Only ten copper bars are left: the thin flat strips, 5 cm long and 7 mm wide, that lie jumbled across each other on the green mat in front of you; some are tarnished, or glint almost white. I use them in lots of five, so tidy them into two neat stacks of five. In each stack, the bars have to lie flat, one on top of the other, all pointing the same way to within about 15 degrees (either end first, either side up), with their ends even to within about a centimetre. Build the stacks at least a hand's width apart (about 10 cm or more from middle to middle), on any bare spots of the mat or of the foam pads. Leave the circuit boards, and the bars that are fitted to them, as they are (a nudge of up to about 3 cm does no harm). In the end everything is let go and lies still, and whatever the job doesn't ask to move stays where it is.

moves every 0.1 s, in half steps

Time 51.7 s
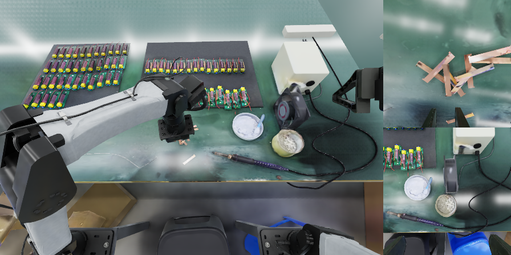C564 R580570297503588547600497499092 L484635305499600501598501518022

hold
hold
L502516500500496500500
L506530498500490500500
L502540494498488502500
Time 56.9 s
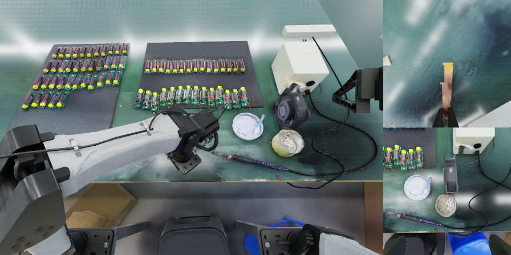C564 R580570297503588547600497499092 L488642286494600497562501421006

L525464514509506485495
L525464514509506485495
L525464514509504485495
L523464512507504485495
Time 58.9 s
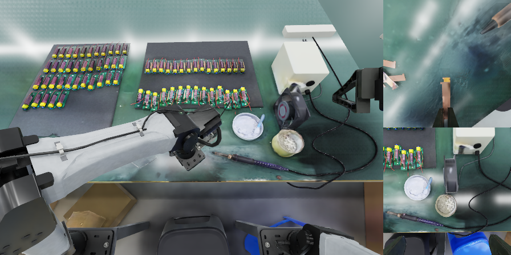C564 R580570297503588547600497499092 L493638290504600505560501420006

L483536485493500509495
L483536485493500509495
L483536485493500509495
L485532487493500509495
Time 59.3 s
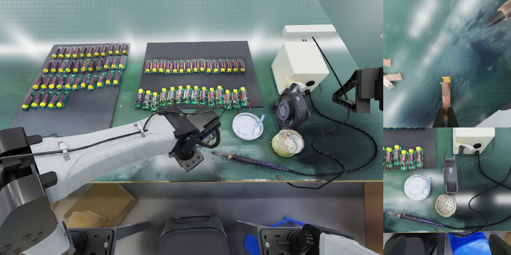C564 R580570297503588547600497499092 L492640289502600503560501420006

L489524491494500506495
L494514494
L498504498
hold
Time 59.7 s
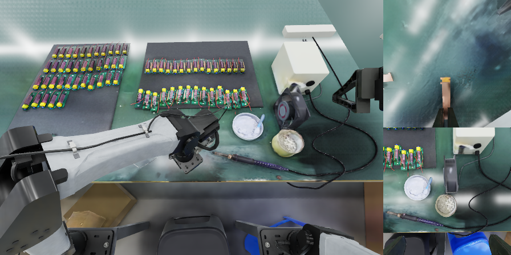C564 R580570297503588547600497499092 L491643288500600501560501420006

hold
L502500500500500500514
L500500500500500500513
L500500500500500500509
hold
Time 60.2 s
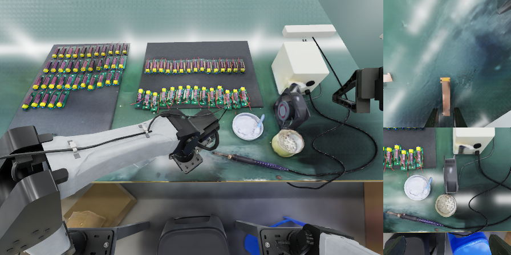C564 R580570297503588547600497499092 L491643288500600501560501420018

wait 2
L506470506506500494500
L513442509509500487500
L500432526506492494500
L487424543500486500500
L485426589504472496500
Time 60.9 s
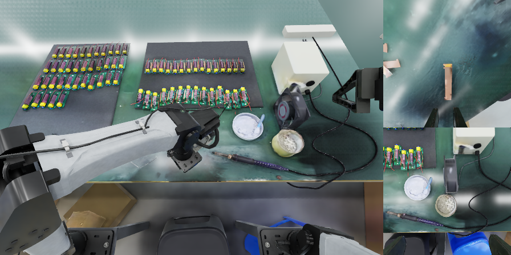C564 R580570297503588547600497499092 L489637289498600499561501421018

L484444630508462493500
L472478640504456496500
L468498633502456500500
L476508602502464498500
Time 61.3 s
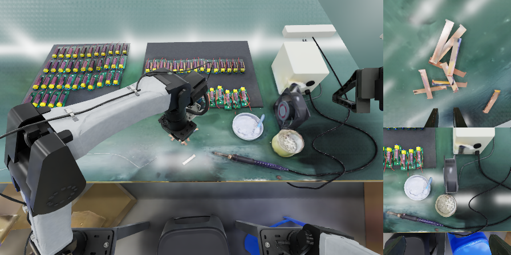C564 R580570297503588547600497499092 L485635310499600500576501435018

L484508577504472498500
L493498545504482498500
L498490526504490498500
L499484518504492498500
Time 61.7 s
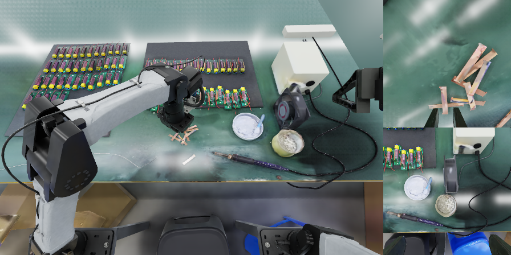C564 R580570297503588547600497499092 L484638315499600500580501440018

L499482516504494498500
L499484516504494498500
L499486514504494498500
L499488514504494498500
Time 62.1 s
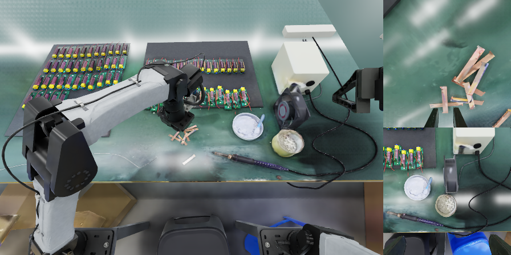C564 R580570297503588547600497499092 L484636317500600501581501441018

L497492510
L498494506
hold
hold
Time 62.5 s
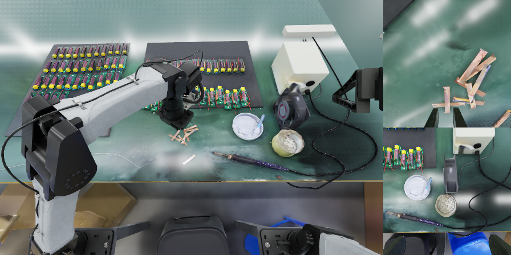C564 R580570297503588547600497499092 L484636317500600502582501443018

hold
L502516496
L504532494
L499544490
L493552482
L491546483494500504500
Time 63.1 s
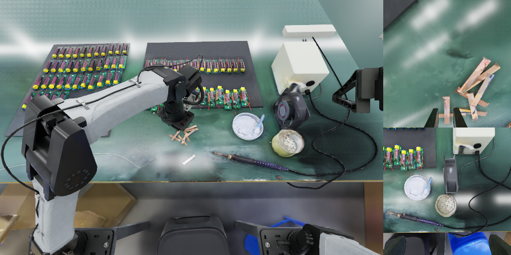C564 R580570297503588547600497499092 L484639318502600503582500443018

L491540483494500504500
L493536482494500504500
L493534484496500504500
L493530484496500504500
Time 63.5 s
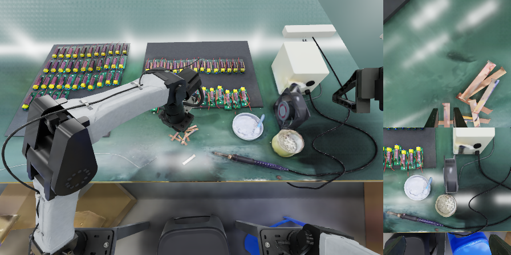C564 R580570297503588547600497499092 L484641318502600504583500444018

L491526485494502504500
L493522484494502504500
L493522484494502504500
L493522484496502504500
L493522484496502504500
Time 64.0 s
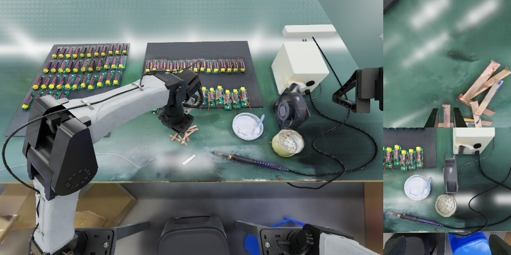C564 R580570297503588547600497499092 L484643318501600503583501444018

L495516488
L498508494
L500504498
L500504496
L500504496
L500504496
L500506496
L500504496
L500504496
L500504496
L498504496
L500504496
L500506496
L500506496
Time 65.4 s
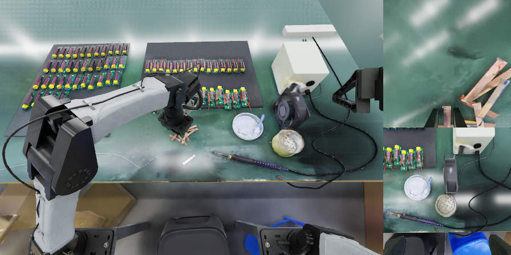C564 R580570297503588547600497499092 L483644317500600502583501444018

L500506496498500500482
L498506496498500500482
L500502496498500502495
L498502496498500502495
L498502496498500502495
L500502496
L500502496
L504460502506500494495
L511420509513500487495
L513408485506506496495
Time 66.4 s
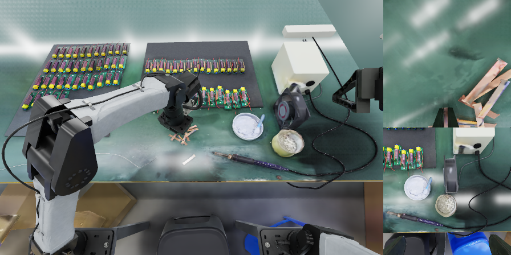C564 R580570297503588547600497499092 L483643316500600501583501444006

L515396463498514502495
L544402447504526496495
L572414440513536487495
L572432422513542487495
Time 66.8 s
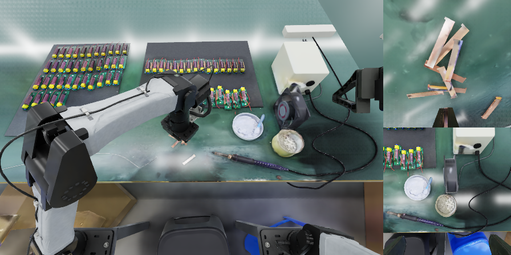C564 R580570297503588547600497499092 L488637305495600497575501434006

L564448411509544489495
L549470434509536489495
L535484457509526489495
L520488478507516489495
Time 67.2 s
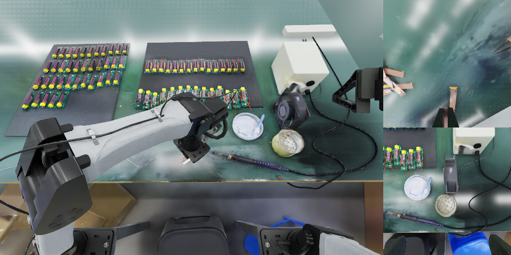C564 R580570297503588547600497499092 L495640292495600498562501421006

L515482489507508489495
L516468499507506489495
L516460503509504489495
L514458505509504489495
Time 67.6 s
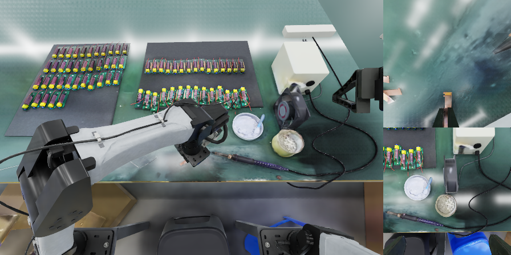C564 R580570297503588547600497499092 L495642291495600498561501421006

L514458505509502489495
L512456505507502489495
L515456507507502487495
L513460507507502489495
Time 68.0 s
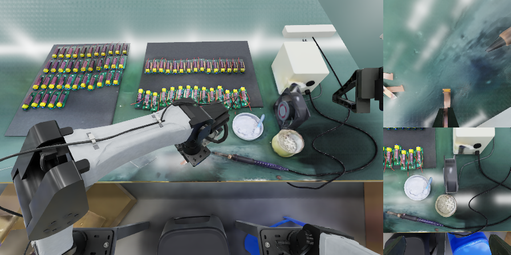C564 R580570297503588547600497499092 L496639291498600499561501421006

L510470505505502492495
L506486504
L504496502
hold
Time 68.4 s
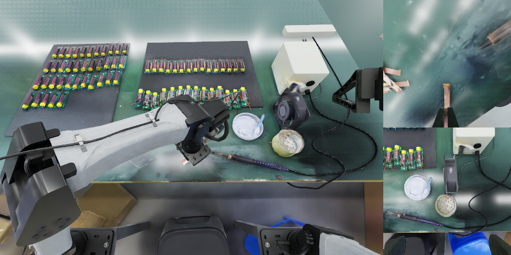C564 R580570297503588547600497499092 L496636292500600501560501420006

hold
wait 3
L506512504
L508522505
L504532502
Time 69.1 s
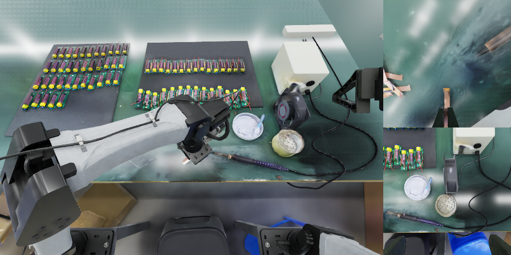C564 R580570297503588547600497499092 L498636293503600504560501420006

L498540498
L491542493494500506495
L485546487493500511495
L483546485491500511495
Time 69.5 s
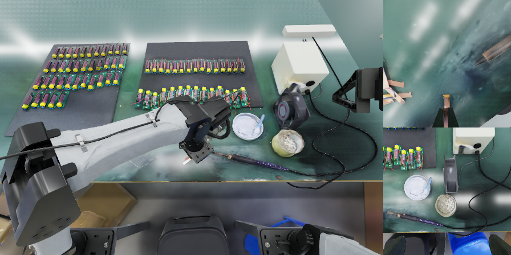C564 R580570297503588547600497499092 L499637294505600505560501420006

L483544487491500511495
L483542487491500511495
L483542487491500511495
L483542487491500511495
L483542487491500511495
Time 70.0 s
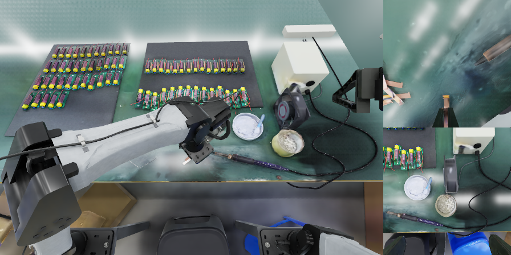C564 R580570297503588547600497499092 L499638294504600504560501420006

L485538489493500511495
L489526491495500508495
L494510496
hold
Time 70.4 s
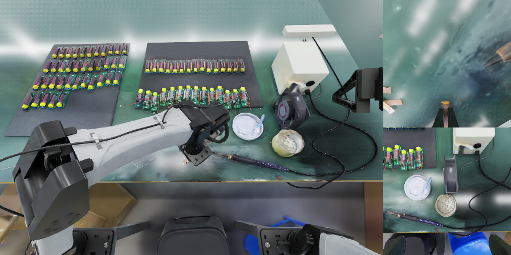C564 R580570297503588547600497499092 L498642293501600501560501420006

hold
hold
L498500500500500500517
L500500500500500500517
L498500500500500500512
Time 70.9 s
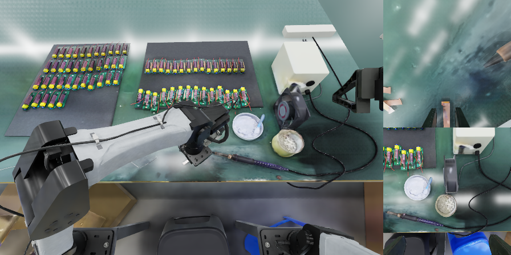C564 R580570297503588547600497499092 L498642293501600501560501420022

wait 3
L504470504506500494500
L511442507509500487500
L493432517506514494500
L480426524502530500500
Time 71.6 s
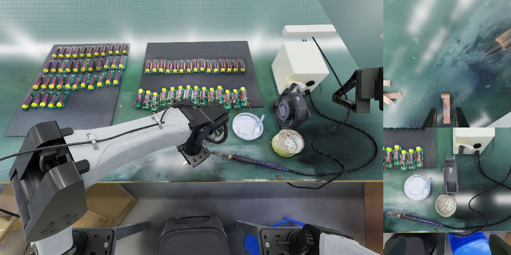C564 R580570297503588547600497499092 L495640291498600499557501418022

L474430550504560496500
L472436576509584487500
L460450585509602487500
L456456582509614489500
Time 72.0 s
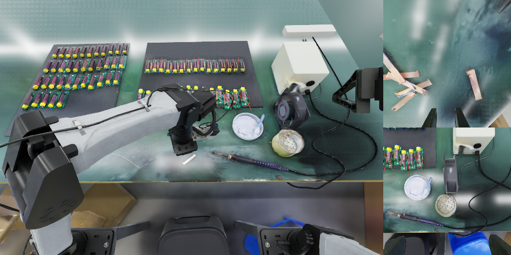C564 R580570297503588547600497499092 L488637299497600497523497403022

L460460581509620487500
L460464581509622487500
L471474568509600489500
L482486554509578491500
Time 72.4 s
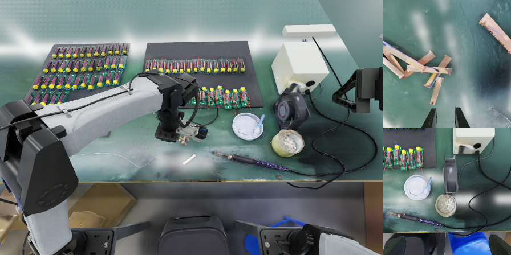C564 R580570297503588547600497499092 L480636308498600496471496404022

L499488536509550491500
L506488526510530493500
L505488520508514495500
L503486518506506496500
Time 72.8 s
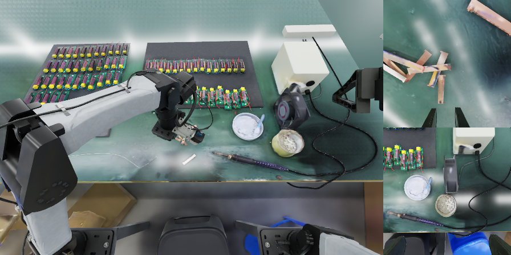C564 R580570297503588547600497499092 L480636309500600497455497411022

L503488518506502496500
L503486518506500496500
L503488516506498496500
L503488514506498496500
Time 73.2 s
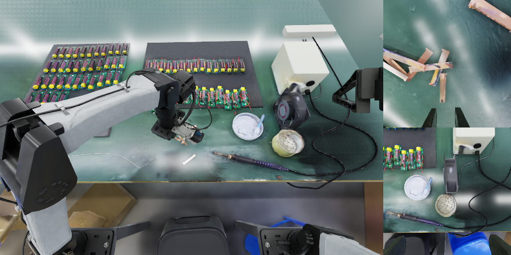C564 R580570297503588547600497499092 L479636310500600498454498411022

L505488512
L505488508
L502490506
L502492502
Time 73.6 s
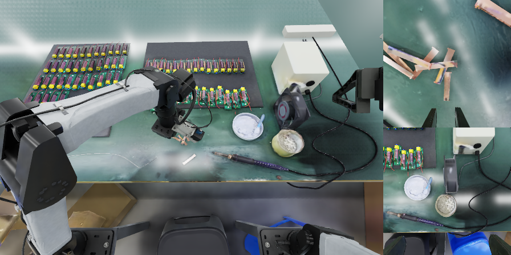C564 R580570297503588547600497499092 L480636311501600499455500411022

L500494502
L500494502
L500494502
L500494500
L502494500
L502494500
L502494500
L500494500
L500496500
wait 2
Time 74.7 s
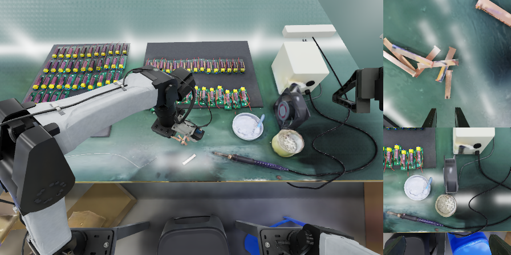C564 R580570297503588547600497499092 L480635311502600500455501411022

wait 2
L498518500498504502500
L496536500498508502500
L494548498498510502500
L485560489494510506500
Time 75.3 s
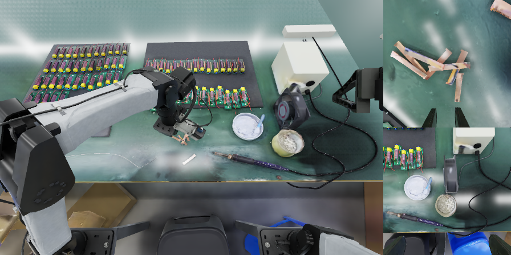C564 R580570297503588547600497499092 L482636314505600504453506412022

L479560482491508509500
L481554481491504509500
L481546481489504509500
L483542481489502509500
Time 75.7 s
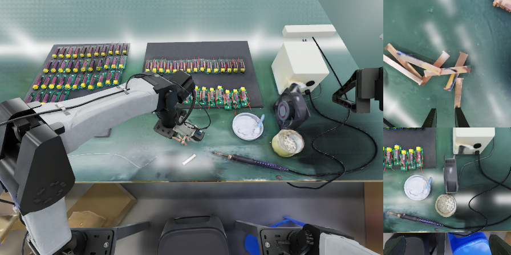C564 R580570297503588547600497499092 L481639314505600504452506413022

L483540481489502509500
L483540481489502509500
L483540481489502509500
L483542481489502509500
L485538485491502509500
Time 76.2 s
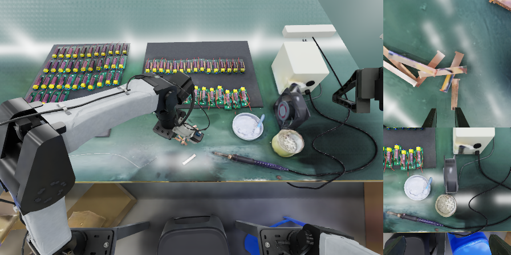C564 R580570297503588547600497499092 L480640313504600502451504413022

L489532489492502507500
L493520492494502504500
L498508496
hold
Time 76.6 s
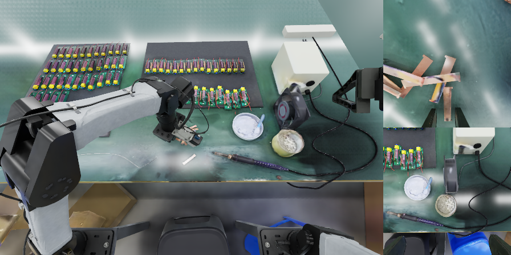C564 R580570297503588547600497499092 L479644311502600500450500413022

hold
L500504500
L500506500
L500506500500500500478
L500504500500500500478
L498504500500500500494
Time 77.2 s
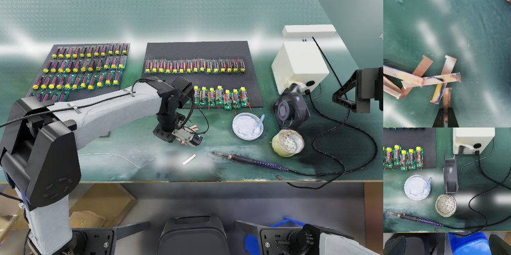C564 R580570297503588547600497499092 L479644311502600500450500413006

L498504500500500500495
L500504498500500500495
L498504498
L498504498
L504460506508500493495
L509416513517500487495
L514408493508484493495
L516400473498468502495
L537416461502434498495
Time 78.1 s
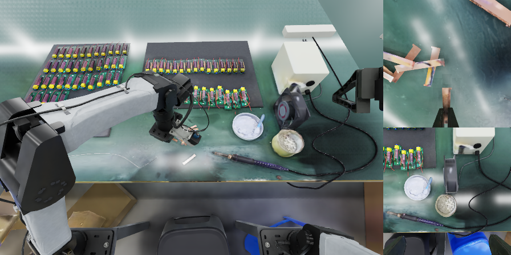C564 R580570297503588547600497499092 L478637307498600495461495408006

L559432457512408493495
L564446443514390493495
L557448434512378493495
L551456432510372493495
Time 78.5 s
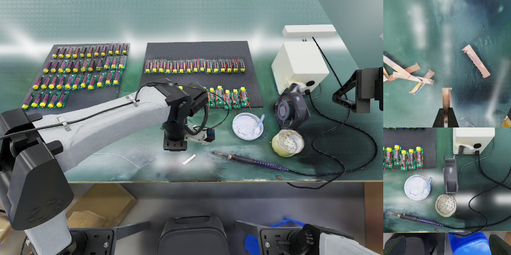C564 R580570297503588547600497499092 L485635298497600497504497400006

L551466434510370493495
L542478451510392493495
L533486463509414491495
L524488478509444491495
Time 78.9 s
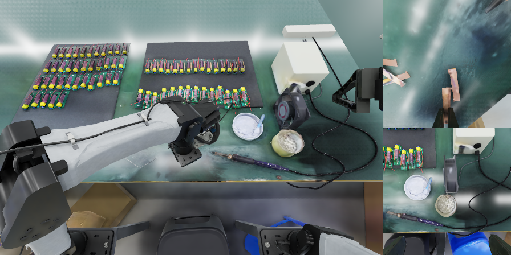C564 R580570297503588547600497499092 L490638290496600498550500414006

L521486484507466491495
L521476490507482491495
L520470495507490491495
L518468497507494491495
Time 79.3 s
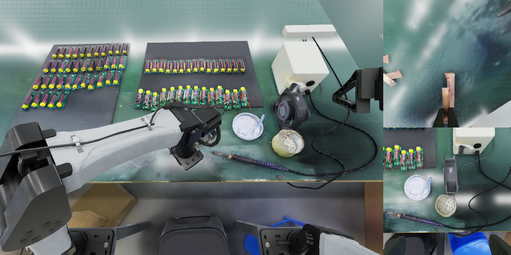C564 R580570297503588547600497499092 L490640289497600498559501419006

L516468497505496492495
L516468497505498492495
L516468497505498492495
L514468499505498492495
